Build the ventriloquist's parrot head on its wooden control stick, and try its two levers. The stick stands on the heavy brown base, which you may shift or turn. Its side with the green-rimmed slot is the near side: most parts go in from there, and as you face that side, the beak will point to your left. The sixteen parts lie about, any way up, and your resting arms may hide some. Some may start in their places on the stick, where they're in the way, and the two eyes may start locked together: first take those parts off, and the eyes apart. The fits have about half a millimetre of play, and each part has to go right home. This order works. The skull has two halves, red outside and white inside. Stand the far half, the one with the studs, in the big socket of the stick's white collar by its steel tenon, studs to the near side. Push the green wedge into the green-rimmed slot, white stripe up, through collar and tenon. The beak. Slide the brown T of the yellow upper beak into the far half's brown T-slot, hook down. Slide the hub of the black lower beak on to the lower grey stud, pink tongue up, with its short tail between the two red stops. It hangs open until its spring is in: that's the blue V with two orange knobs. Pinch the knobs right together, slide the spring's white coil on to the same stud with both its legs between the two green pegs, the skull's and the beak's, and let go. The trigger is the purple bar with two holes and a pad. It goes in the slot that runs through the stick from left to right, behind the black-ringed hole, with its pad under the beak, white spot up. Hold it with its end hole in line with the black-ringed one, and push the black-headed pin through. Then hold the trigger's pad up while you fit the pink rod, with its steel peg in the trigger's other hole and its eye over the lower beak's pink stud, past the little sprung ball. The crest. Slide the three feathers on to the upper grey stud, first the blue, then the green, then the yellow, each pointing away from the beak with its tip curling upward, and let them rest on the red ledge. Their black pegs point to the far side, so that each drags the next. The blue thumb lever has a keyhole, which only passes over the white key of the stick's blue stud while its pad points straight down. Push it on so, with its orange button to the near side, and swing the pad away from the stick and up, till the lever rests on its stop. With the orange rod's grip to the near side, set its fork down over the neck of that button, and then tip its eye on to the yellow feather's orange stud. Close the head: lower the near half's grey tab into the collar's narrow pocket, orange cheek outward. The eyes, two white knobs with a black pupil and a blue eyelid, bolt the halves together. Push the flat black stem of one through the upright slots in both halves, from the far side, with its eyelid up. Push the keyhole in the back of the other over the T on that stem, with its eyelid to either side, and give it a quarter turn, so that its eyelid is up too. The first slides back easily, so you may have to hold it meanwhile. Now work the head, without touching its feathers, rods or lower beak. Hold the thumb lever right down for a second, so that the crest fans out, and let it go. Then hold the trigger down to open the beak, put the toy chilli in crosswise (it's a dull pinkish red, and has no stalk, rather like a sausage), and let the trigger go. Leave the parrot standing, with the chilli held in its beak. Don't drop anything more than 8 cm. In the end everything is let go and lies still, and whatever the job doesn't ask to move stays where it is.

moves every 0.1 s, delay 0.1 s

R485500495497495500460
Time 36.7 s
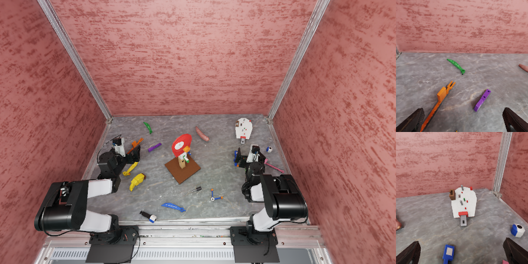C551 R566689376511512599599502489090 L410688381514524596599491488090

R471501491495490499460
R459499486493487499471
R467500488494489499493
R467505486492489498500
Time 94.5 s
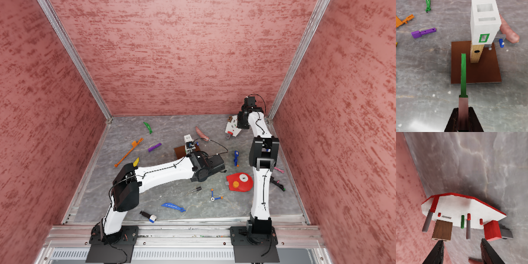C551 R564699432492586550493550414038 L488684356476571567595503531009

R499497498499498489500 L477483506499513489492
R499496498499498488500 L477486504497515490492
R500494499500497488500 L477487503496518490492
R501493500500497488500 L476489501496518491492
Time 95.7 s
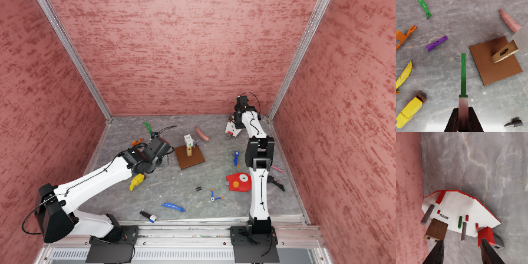C551 R562698431510587549513548413038 L453676356503580561600496501009

R498490503501497485500 L475488498501517496492
R496489504502495481500 L475491498501516499492
R494488505502493477500 L473493498501515500492
R492489507502491475500 L471491499502514500492
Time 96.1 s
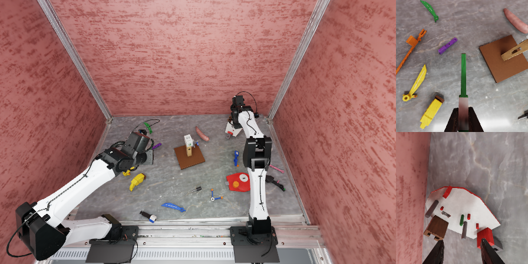C551 R560697432519585550523546414038 L440673357507580559600495494009

R492490508502491474500 L470490500503514500492
R494491510502491473500 L470489502504513501492
R495494511502492473500 L471489503504513501492
R496498512502492472500 L486491501504513500492
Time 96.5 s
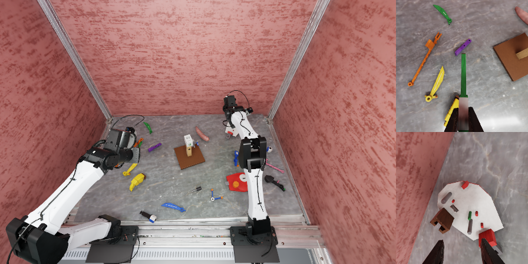C551 R556694433529579554540541418038 L427671358506580559600499491009

R495502513502492472500 L499492500504512498492
R494508514501492472500 L510490500505511497492
R494512514500492473500 L511490501506509496492
R494515516501493473500 L510489501506507495492
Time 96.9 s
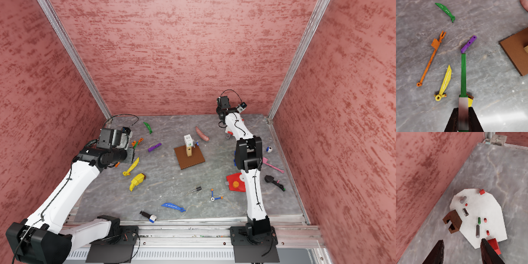C551 R553689437542567562560531426038 L421671358507582557599502485009

R494521517500493473500 L510489502506506495492
R493530514497492474500 L508491503506504495492
R493535511494492476500 L505495504504502497492
R494535507493493480500 L503499503502501498492
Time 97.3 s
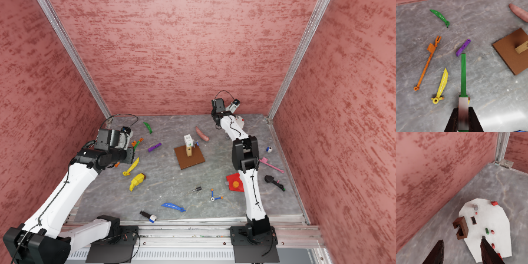C551 R550689440549555567572518433038 L423669358512579560598500480009

R495532506493495483500 L501500502
R496531504494496485500
R497531503494497487500
R497532502494497488500
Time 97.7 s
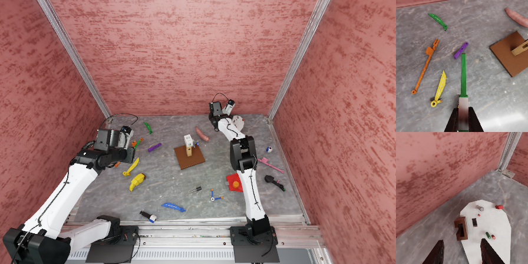C551 R548692442551551569578505438038 L424668358514578561598499479009

R496534502493496488500
R496535502493497489500
R497533501494498491500
R498531501495499494500
